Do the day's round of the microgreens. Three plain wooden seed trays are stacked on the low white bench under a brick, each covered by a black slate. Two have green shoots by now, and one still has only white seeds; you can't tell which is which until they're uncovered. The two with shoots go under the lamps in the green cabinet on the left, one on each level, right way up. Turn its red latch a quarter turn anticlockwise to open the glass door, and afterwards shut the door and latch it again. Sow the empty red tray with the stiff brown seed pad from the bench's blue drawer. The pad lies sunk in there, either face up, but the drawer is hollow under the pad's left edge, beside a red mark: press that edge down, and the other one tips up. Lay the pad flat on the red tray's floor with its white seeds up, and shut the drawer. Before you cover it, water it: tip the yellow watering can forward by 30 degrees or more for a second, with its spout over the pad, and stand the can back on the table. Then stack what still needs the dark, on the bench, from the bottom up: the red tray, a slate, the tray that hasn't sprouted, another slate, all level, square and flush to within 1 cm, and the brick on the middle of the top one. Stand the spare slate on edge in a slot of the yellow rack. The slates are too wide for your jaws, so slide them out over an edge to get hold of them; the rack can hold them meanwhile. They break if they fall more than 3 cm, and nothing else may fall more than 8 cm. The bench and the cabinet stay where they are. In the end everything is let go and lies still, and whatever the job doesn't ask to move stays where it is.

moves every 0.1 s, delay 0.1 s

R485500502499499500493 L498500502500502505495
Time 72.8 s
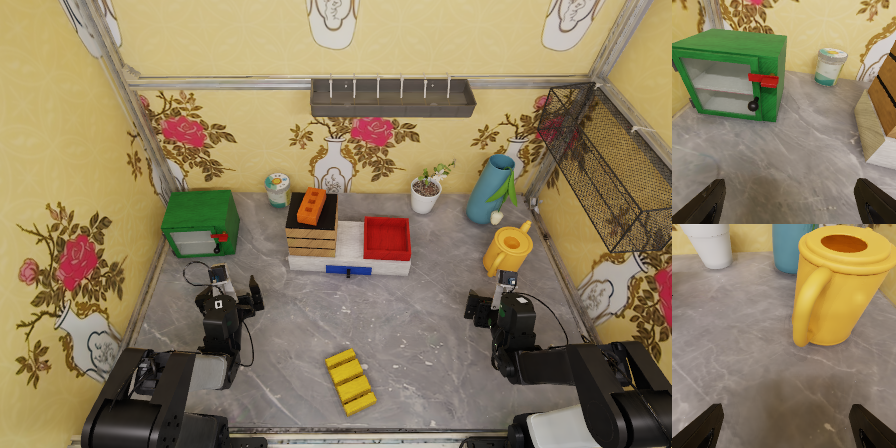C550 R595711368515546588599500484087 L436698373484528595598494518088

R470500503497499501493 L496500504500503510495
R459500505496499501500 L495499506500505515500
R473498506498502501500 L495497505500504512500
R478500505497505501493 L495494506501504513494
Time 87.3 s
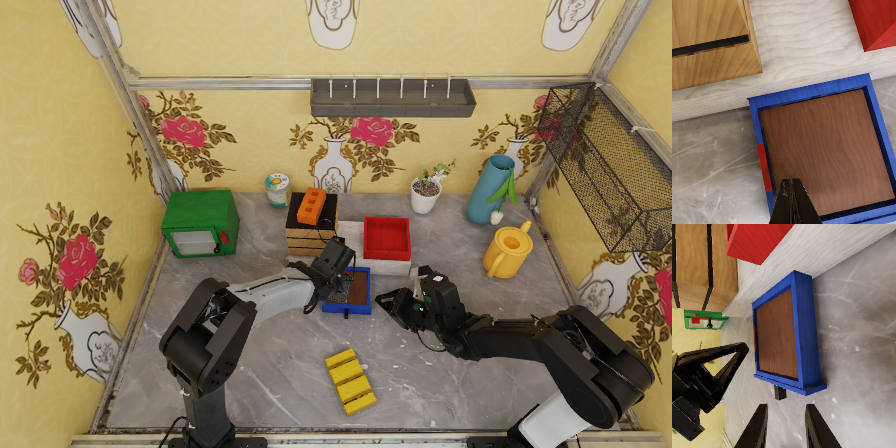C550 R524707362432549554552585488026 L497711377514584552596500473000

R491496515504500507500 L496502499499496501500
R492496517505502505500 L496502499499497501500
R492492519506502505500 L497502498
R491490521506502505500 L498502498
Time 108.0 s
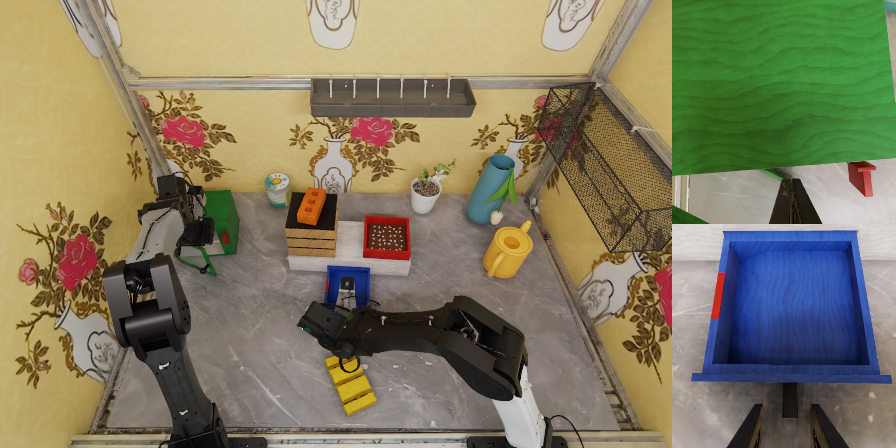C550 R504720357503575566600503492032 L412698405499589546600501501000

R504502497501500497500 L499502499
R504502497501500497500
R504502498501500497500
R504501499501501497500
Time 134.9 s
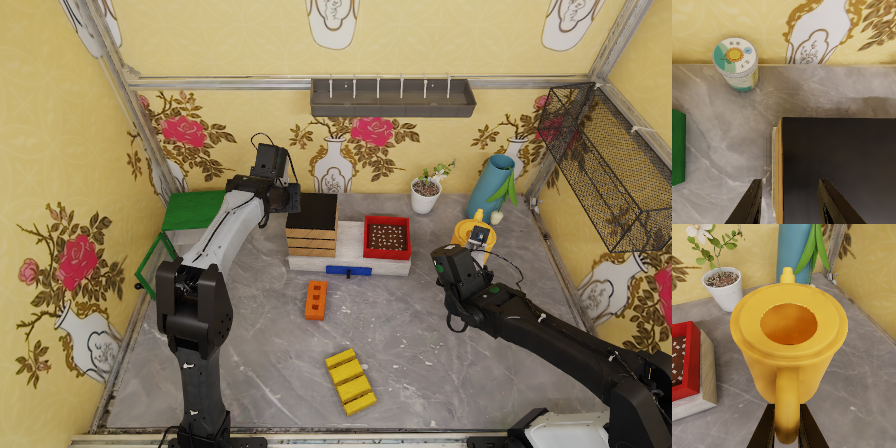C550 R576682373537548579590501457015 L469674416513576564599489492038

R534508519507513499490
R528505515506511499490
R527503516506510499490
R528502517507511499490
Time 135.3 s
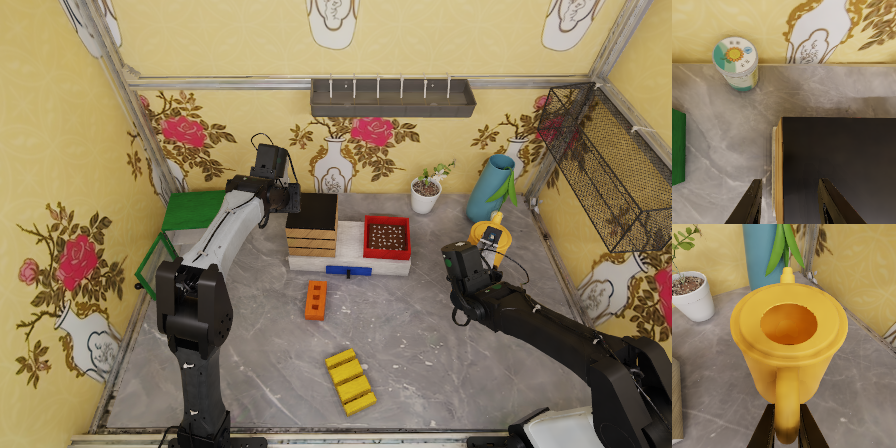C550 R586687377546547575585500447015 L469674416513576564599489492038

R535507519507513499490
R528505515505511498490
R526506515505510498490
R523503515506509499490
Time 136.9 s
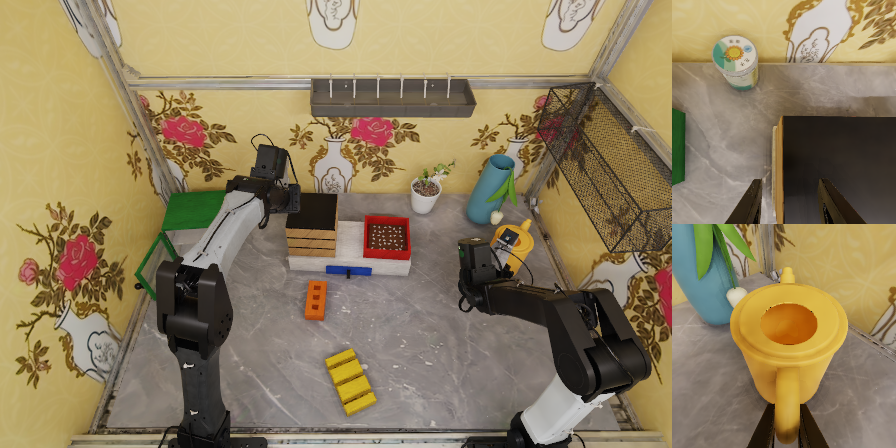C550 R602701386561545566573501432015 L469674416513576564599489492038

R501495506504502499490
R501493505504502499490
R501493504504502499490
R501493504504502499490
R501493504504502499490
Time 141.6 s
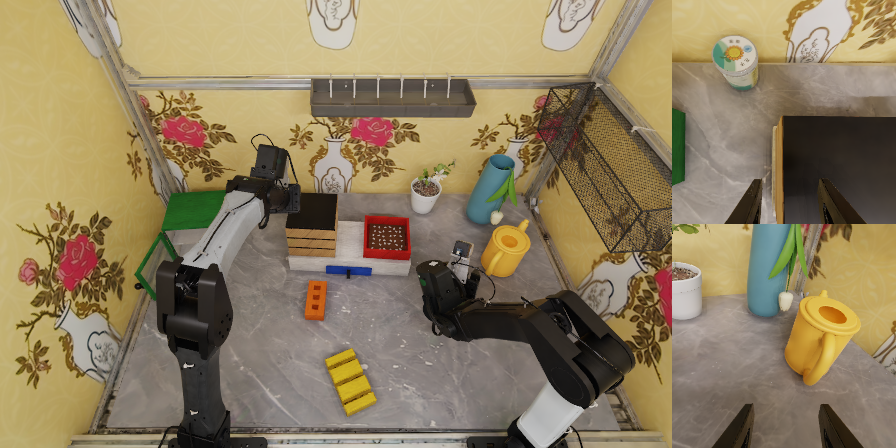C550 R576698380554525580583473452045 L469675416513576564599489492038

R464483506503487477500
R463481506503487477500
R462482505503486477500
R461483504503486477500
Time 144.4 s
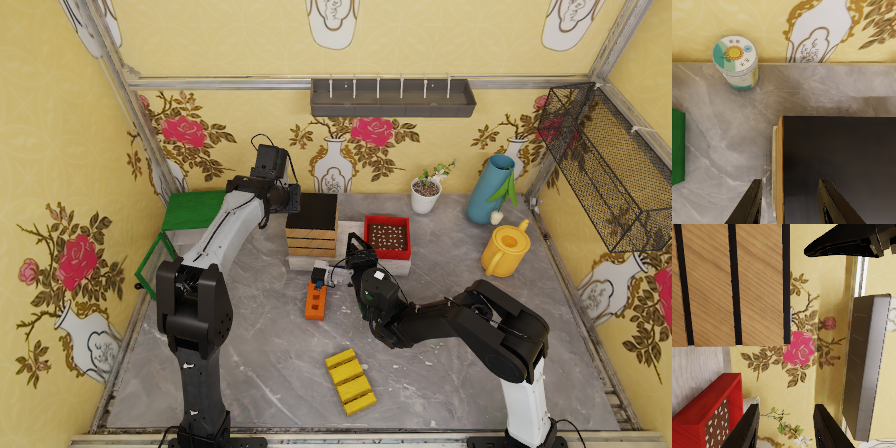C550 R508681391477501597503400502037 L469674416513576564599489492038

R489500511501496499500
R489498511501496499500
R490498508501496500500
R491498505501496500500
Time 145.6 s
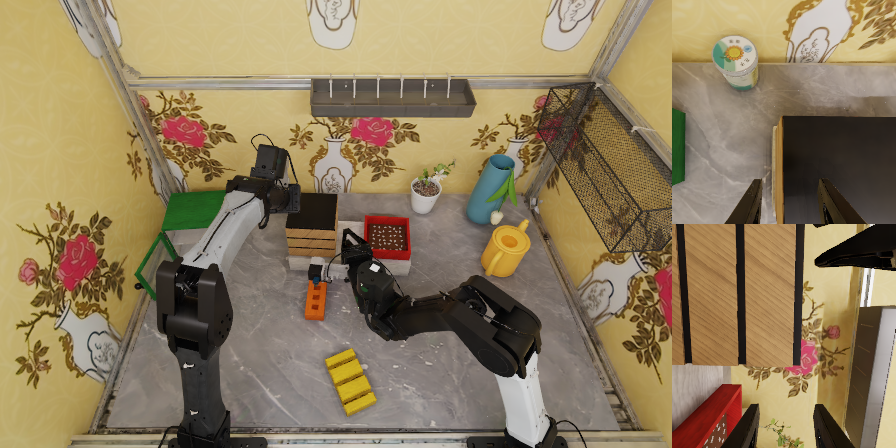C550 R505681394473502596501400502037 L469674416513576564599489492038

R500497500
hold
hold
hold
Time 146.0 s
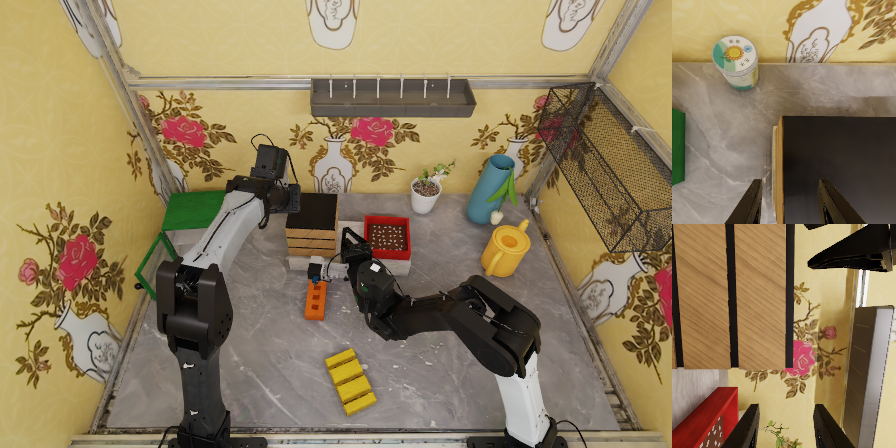C550 R505681394473500596502400501037 L469674416513576564599489492038

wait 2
R499501506 L503508498499500500500
R497502510499499500500 L506514497497500501500
R497502511 L506515497
R496503511 L505514499497500501500
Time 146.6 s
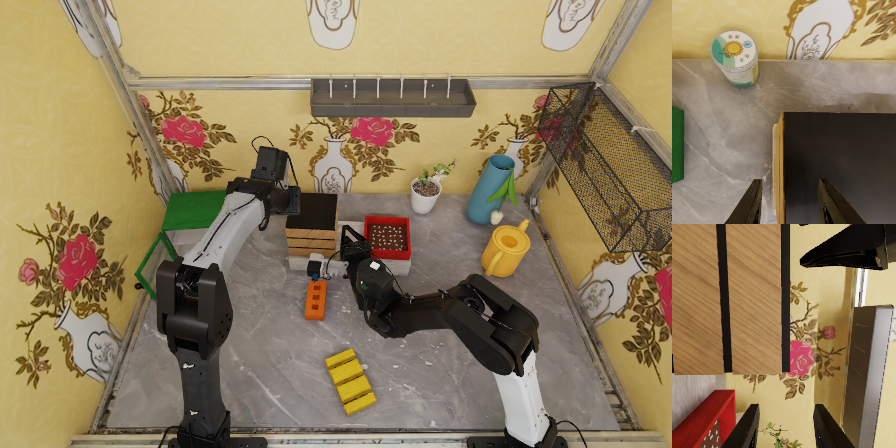C550 R505679397473499596503400500037 L470676415514577563599489492038

R495504510 L504517499497500501500
R494505510498498498500 L502518500496500501500
R496507507497499498500 L501518500496500501500
R496507506497499498500 L502515501497500500500
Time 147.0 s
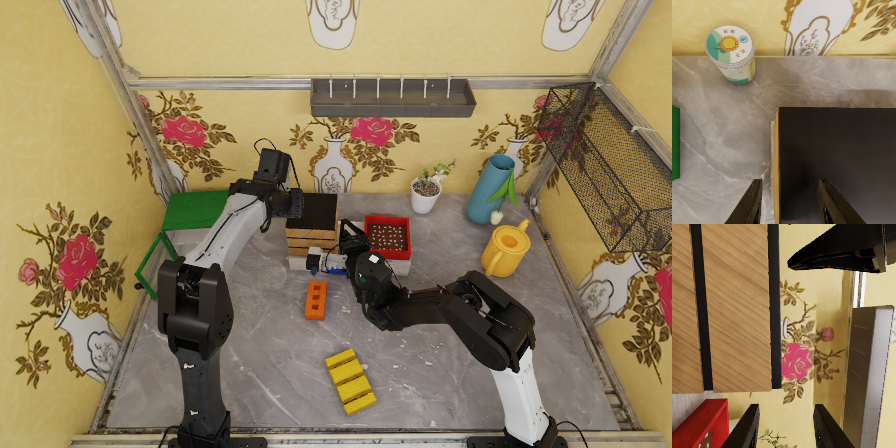C550 R504679400473498596503400499037 L470677415514577562599489492038

R496507506497499498500 L502515501497500500500
R496506508 L502515501497500501500
R497506509498500499500 L502514501
R498506507 L501514501
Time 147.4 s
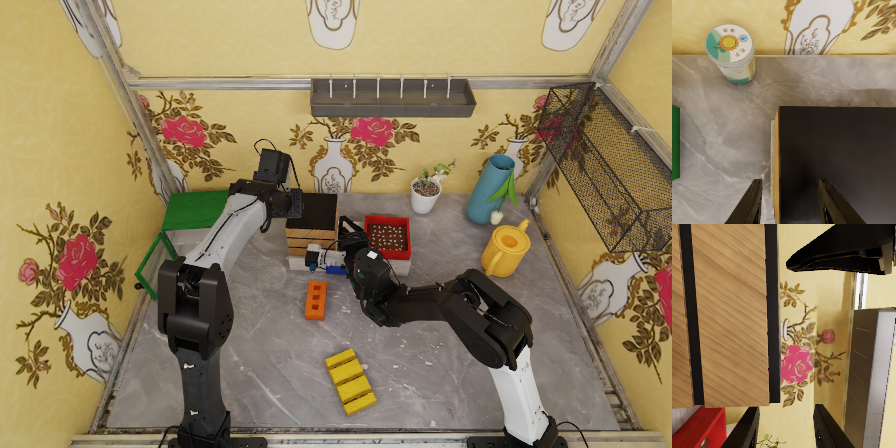C550 R503678403473498596504400499037 L470678415514577562599489492038

R498507504 L502514501
R498507501498499498500 L502513501
R498506501 L501511501
R498506500 L501507500
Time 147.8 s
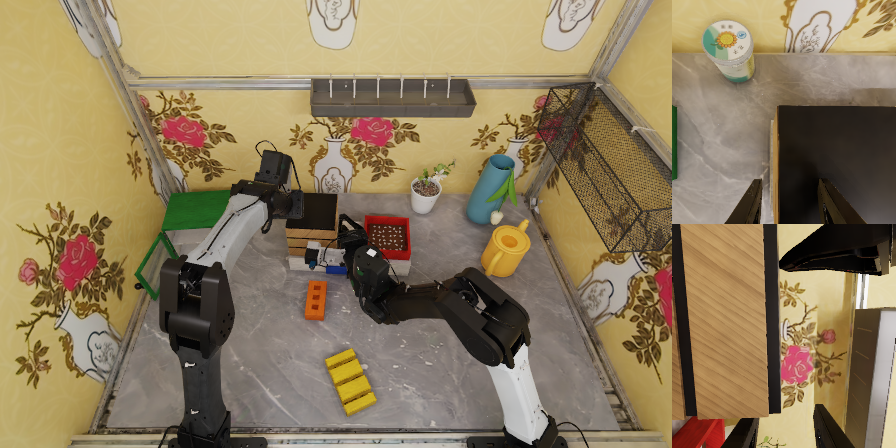C550 R503679403472498596503400499037 L471679416514578562599489492037

R499506500 L500507499
R499505500 L499507498
R499504500 L499506498
R499503500 L499506498
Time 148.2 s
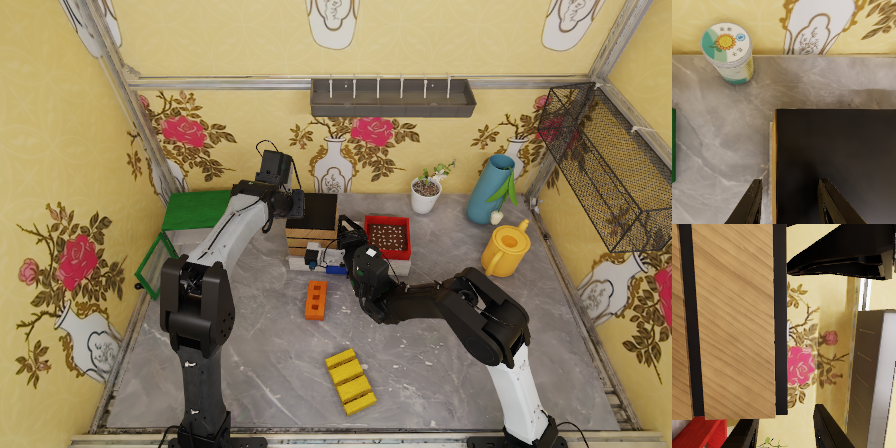C550 R502680403472500596502400500037 L471679416514577562599489492037

R500501500 L499506498
L499506498
L499506498
L499506498
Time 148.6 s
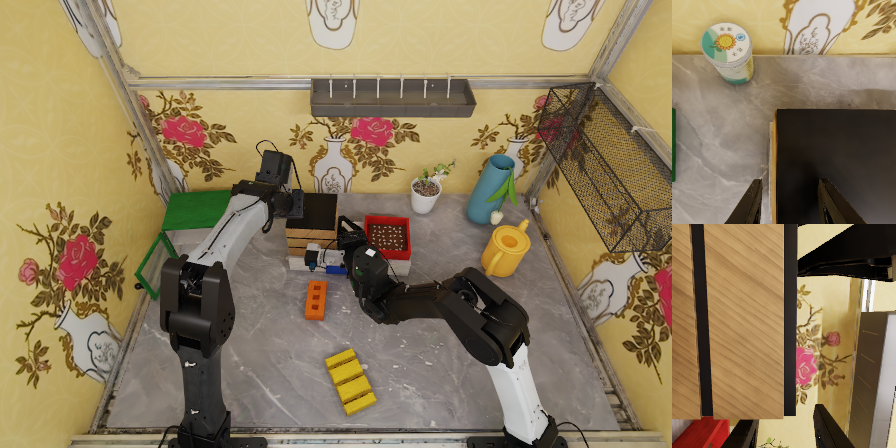C550 R502680403472500596502400501037 L471679416514577562599489492037

L499506497
L499506497
L499506497
L499505497
L499505498
L499504498
L499504498
L499504498
L499504498
L499504498
L499504498
L499504498
L499504498
L499504498
L506504498499501500500
L513504497499502500500
L519504497499504500500
L525504496499505499500
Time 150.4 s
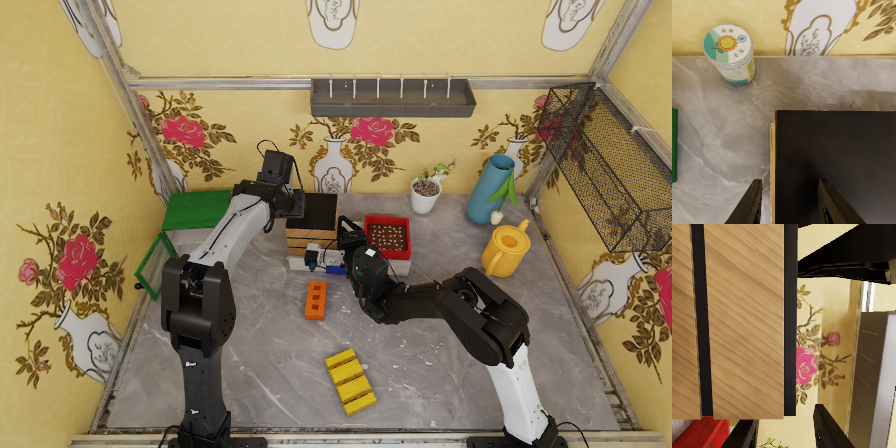C550 R502680403472500596502400501037 L472679416512577563599491492037

L528505495498507498500
L529505494498507498500
L531505493498508498500
L534505492498509497500
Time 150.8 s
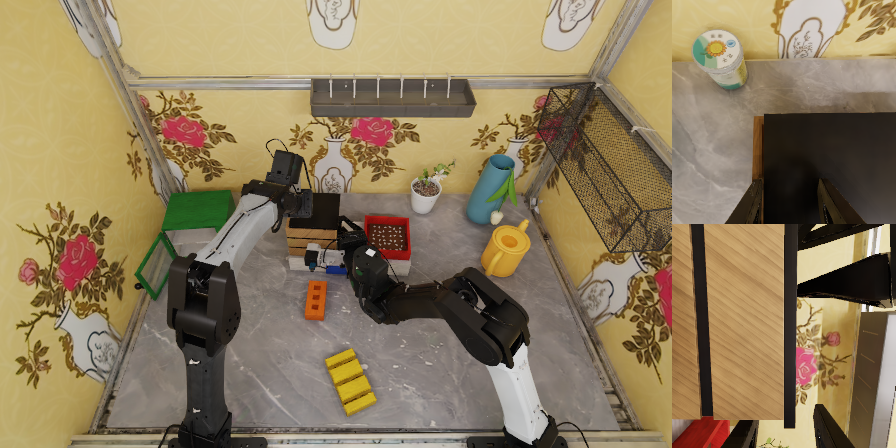C550 R502680403472500596502400501037 L477679417512576564599492490037

L535505491497509497500
L535505491497510497500
L528505491497508497500
L521505490497507497500
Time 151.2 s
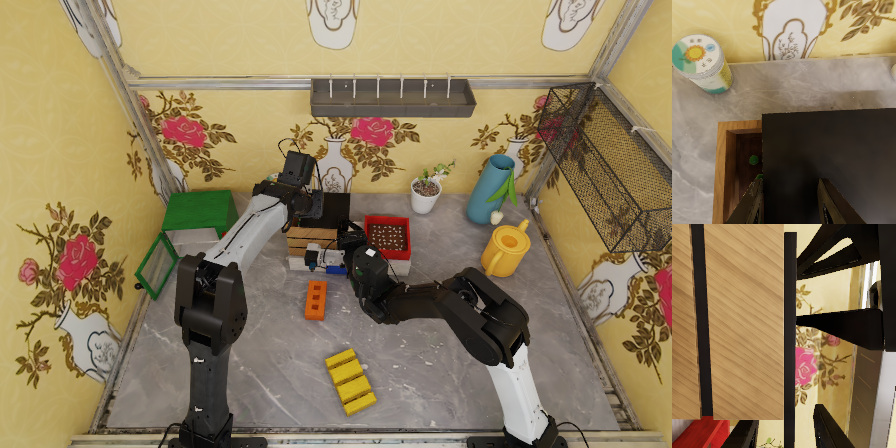C550 R502680403472500596502400501037 L484679417515575564599492486037

L505495492498504496500
L494485493500502496500
L489468494504501495500
L486452493507501493500
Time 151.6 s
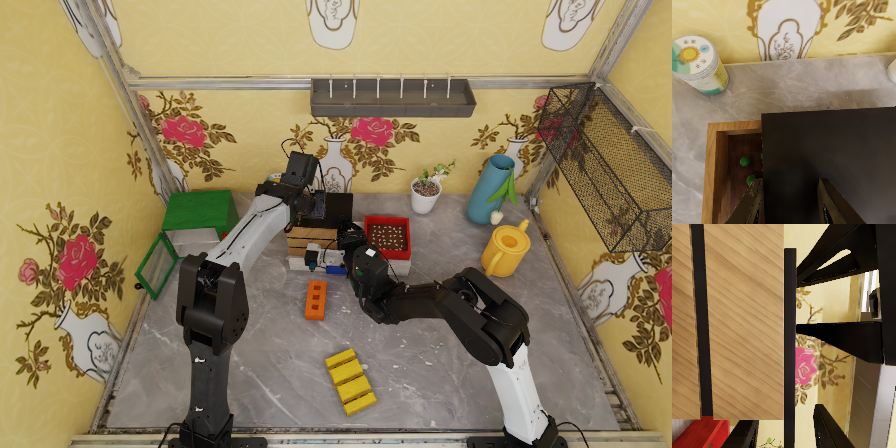C550 R502680403472500596502400501037 L484679417516575564599492485037

L484433493512500493500
L482414495517499492500
L488416500519500492500
L493422503519500493500
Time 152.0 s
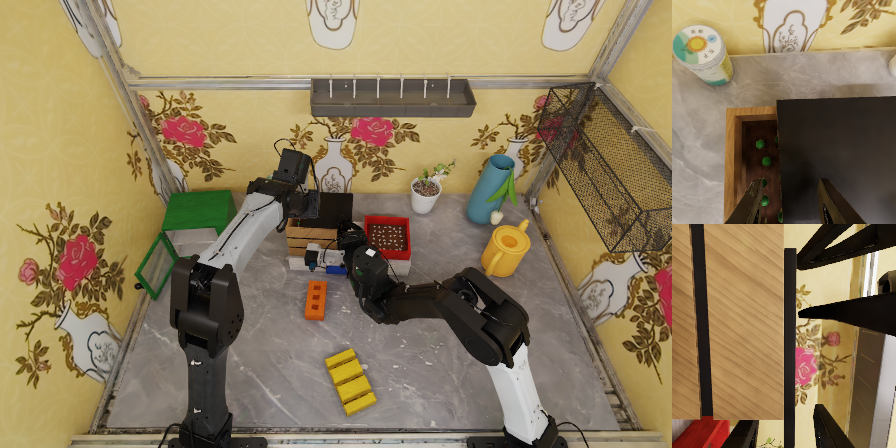C550 R502680403472500596502400501037 L479674414516576562599490487037

L497431505518501493500
L498438505517501494500
L498440505516501494500
L498439505517501494500
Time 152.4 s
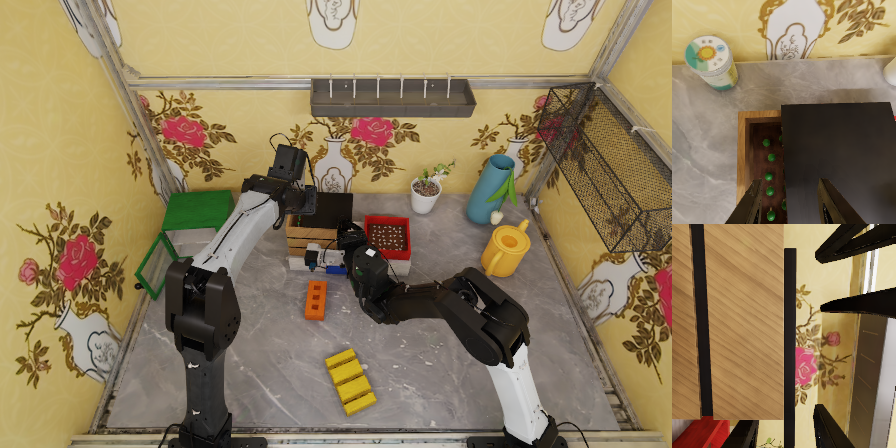C550 R502680403472500596502400501037 L479671414517575564599489487037

L498442505516501494500
L498451504514501495500
L500467503510501497500
L502488502504501499500
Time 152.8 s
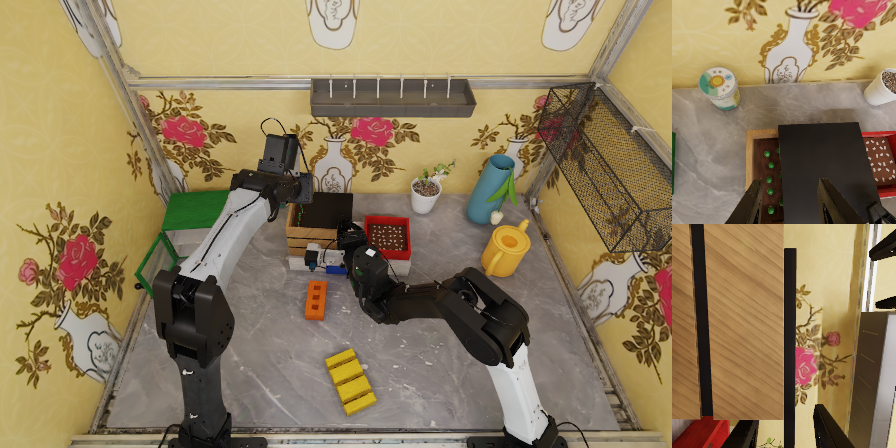C550 R502680403472500596502400501037 L478656415521564574598486485037

L502504502
L501510501
L501510501
L501509501
L501509501
L501509501
L500509500
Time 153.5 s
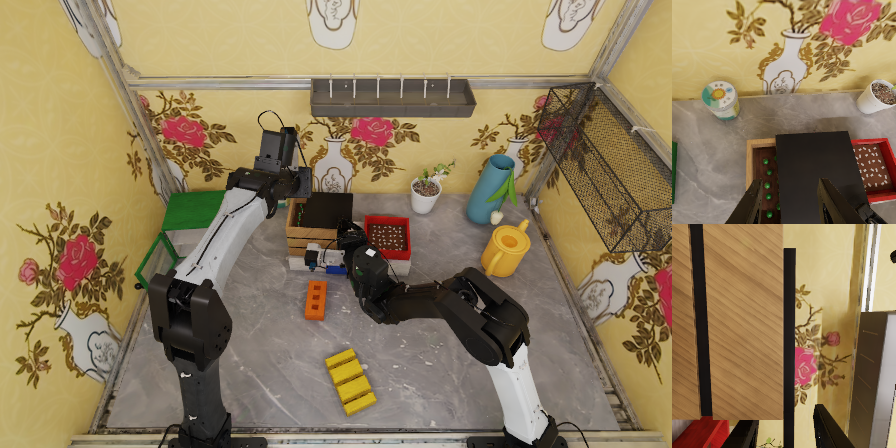C550 R502680403472500596502400501037 L479656415521564574598486484037

L500506499
L500503499
L500502499
hold
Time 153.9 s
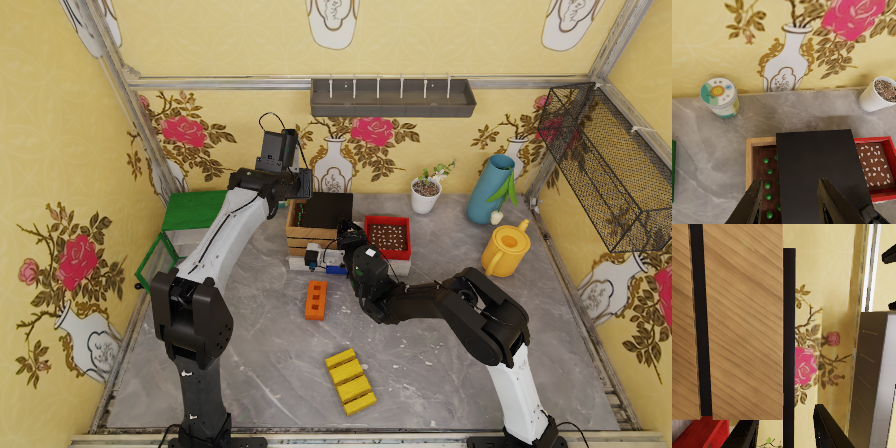C550 R502680403472500596502400501037 L479657415521565573598486484037

hold
hold
hold
R500500500500500500487
R500500500500500500487
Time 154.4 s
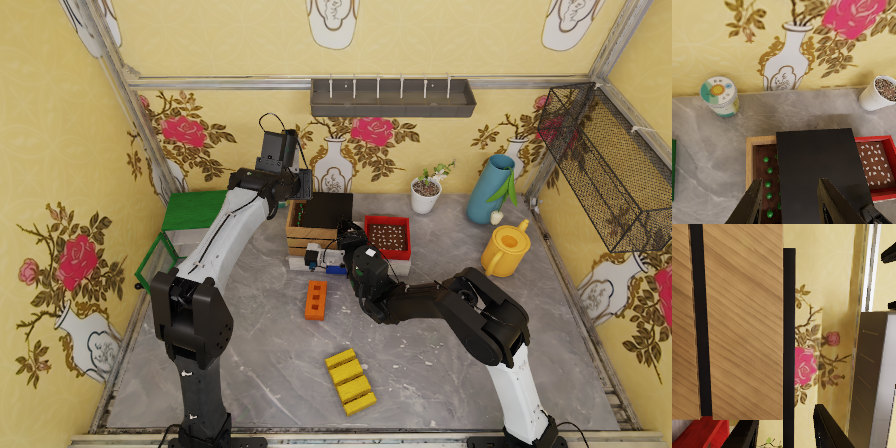C550 R502680403472500596502400501031 L479658415521565573598486484037

R500500500500500500493
hold
hold
hold
R500500500500500500488
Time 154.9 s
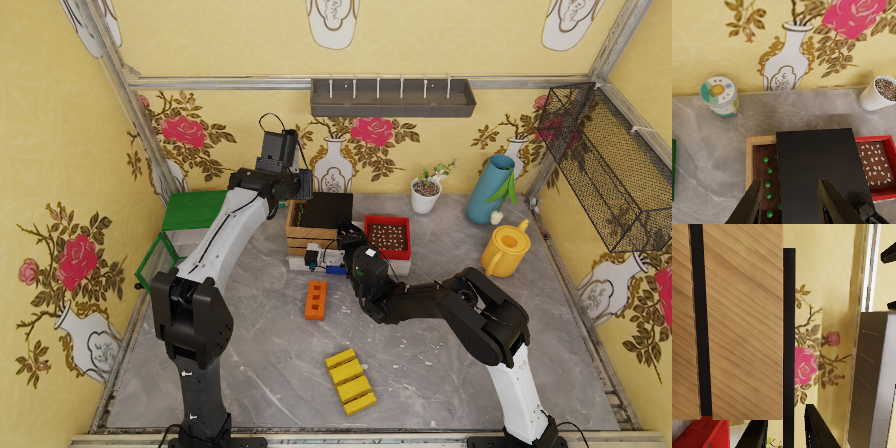C550 R502680403472500596502400501025 L479658415521565573598486484037

R500500500500500500488
R500500500500500500493
hold
hold
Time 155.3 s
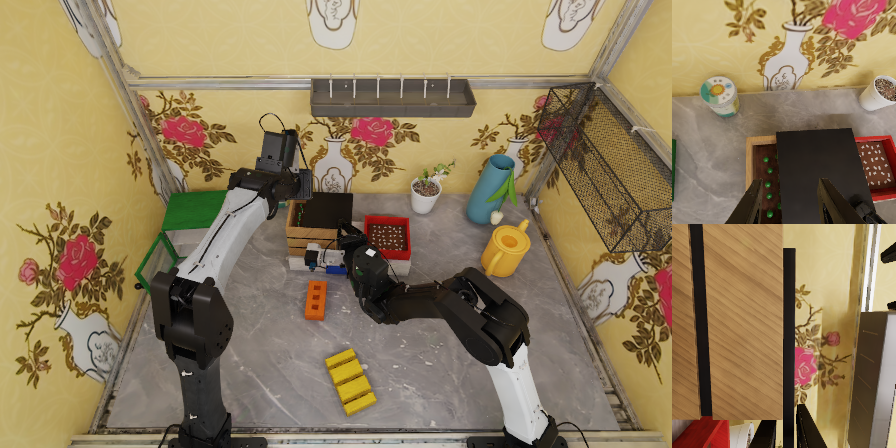C550 R502680403472500596502400501013 L479658415521565573598486484037

hold
R500500500500500500488
R500500500500500500488
hold
R500501500499500500495
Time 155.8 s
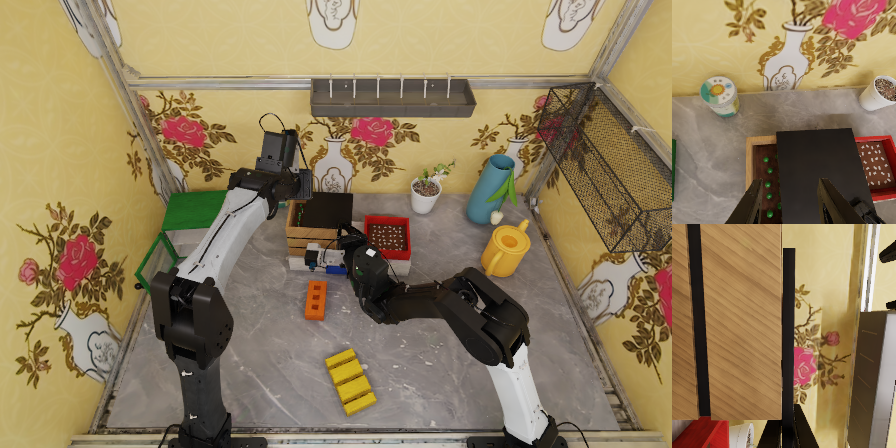C550 R502680403472500596502400501006 L479658415521565573598486484037

R500501500499500500495
R500486500
R500471499
R501463499
R510456495
R519452491501501503495
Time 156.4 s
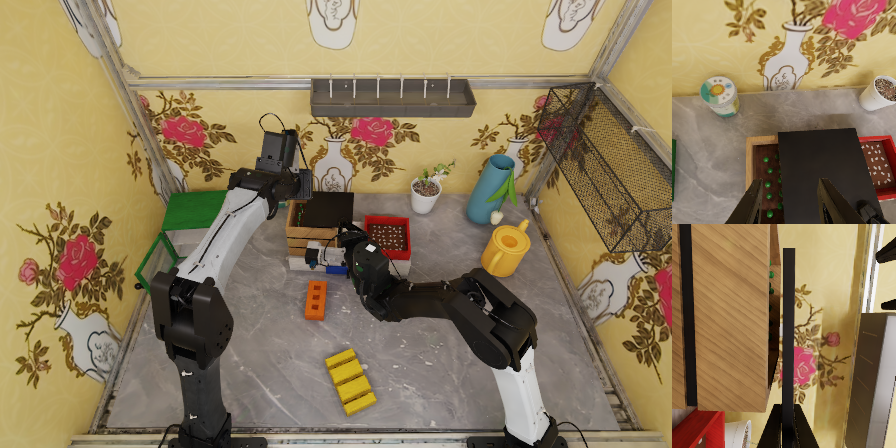C550 R503676403472504596499400503006 L479658415521565573598486484037

R520459491501501503495
R527472486499501502495
R531485483
R536494480496500500495
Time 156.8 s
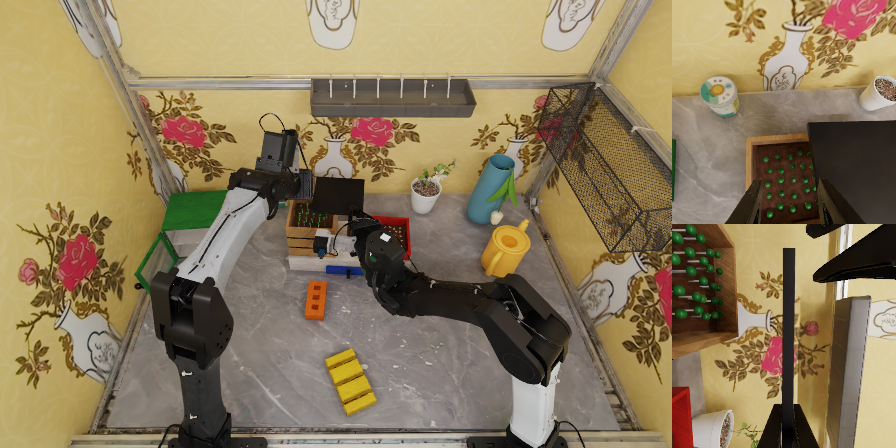C550 R513665398474503596501400504006 L479658415521565573598486484037

R539496482497500501495 L510508492500498502500
R539495485498500502495 L520515484500497504500
R534497487499499503495 L525520480500497504500
R531508492498499503495 L526514476502496504495
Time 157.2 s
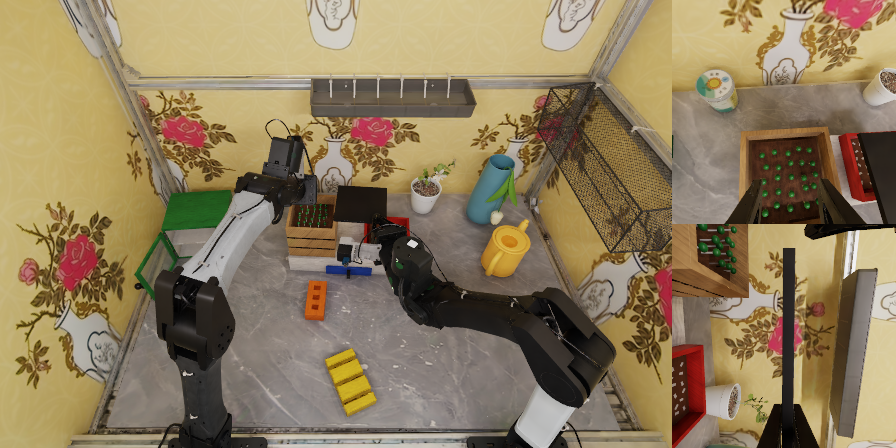C550 R525665393475507597501400507006 L484667412518570569598490484037

R528516495498498503495 L520501478506493503495
R527520497499498503495 L515493481509492503500
R525520499500498503495 L515493482509491502500
R520514500503498504495 L514495484508491502500
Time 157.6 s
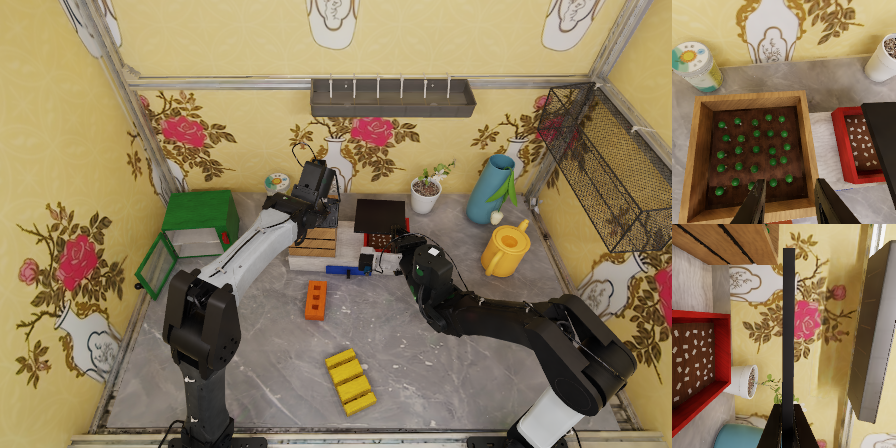C550 R538677392476515596499401515006 L494673403512570570599497486033

R514509501504498505495 L511498485506492502500
R509506501505498505495 L506496488506492502500
R503509501504498504495 L501496495505493501500
R500511501504498504495 L497495501505494500500
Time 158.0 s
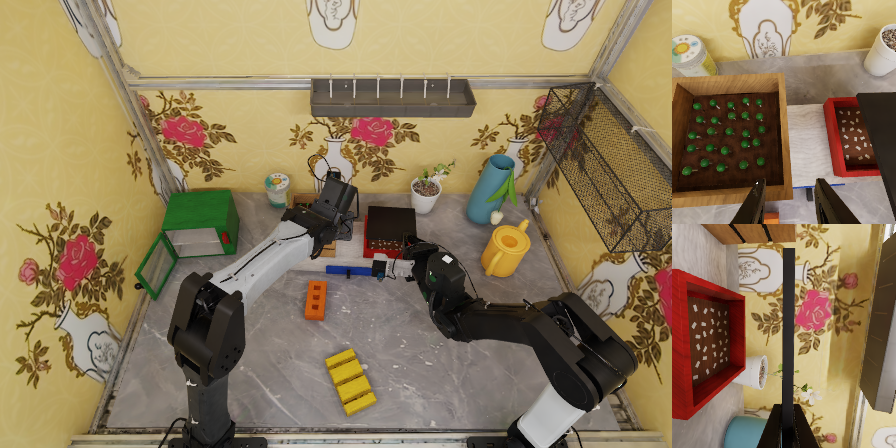C550 R542682392476513596500401514006 L498676400508569572599500489033

R498510501503498503495 L496496504504495499500
R498507501503498503495 L496499504503496499500
R499504501504499503495 L497502503502496500500
R499503501504499503495 L497505503502496500500
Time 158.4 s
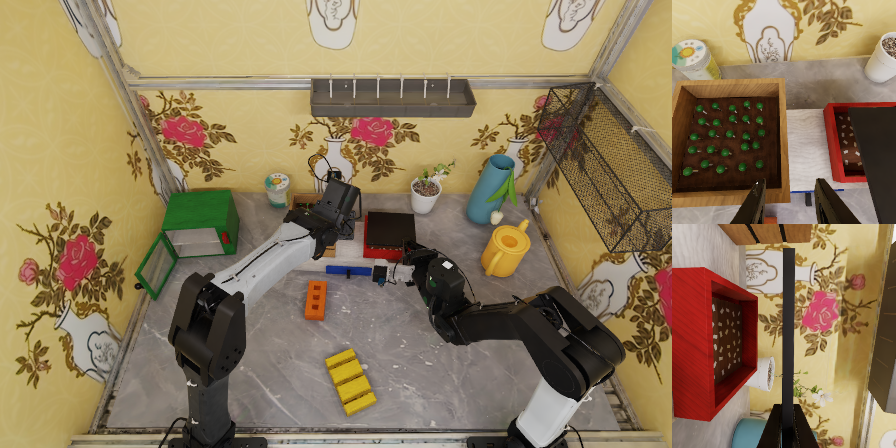C550 R542685392475513596501401514006 L498675401508567574600499490033

R499506501503500503495 L498507503501497501500
R500506500502500502495 L499509503501497501500
R500504500503500502495 L498509502
R500501500503500502495 L498507501
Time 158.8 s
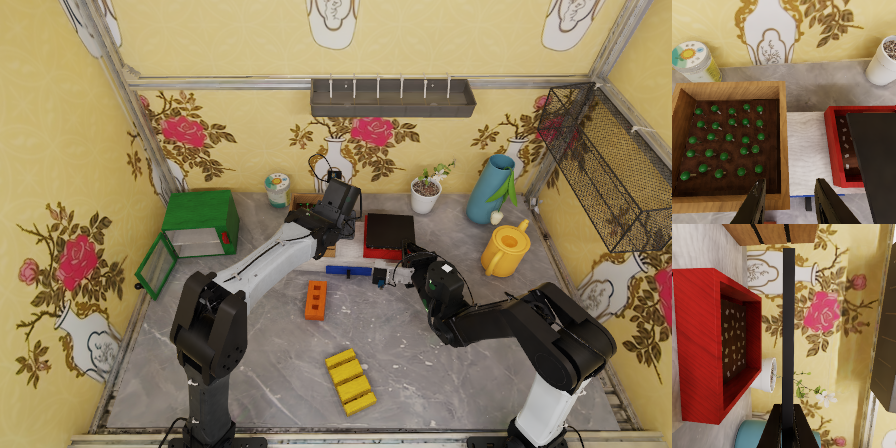C550 R542688392474512596501401513006 L499676402507567574600500491033

R500500501503500502495 L498505500
R499499501502500502495 L498505500
L497505499
L498505499
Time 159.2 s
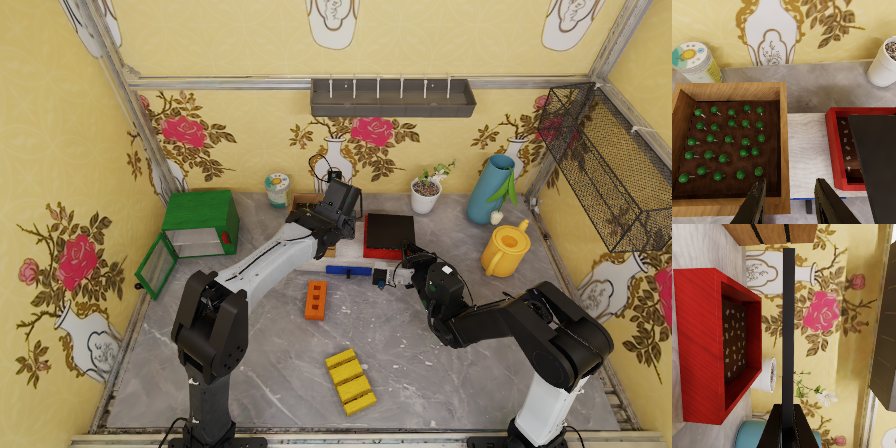C550 R542687392474512596502401512006 L498676402506566575600500492033

L499504499
hold
hold
hold
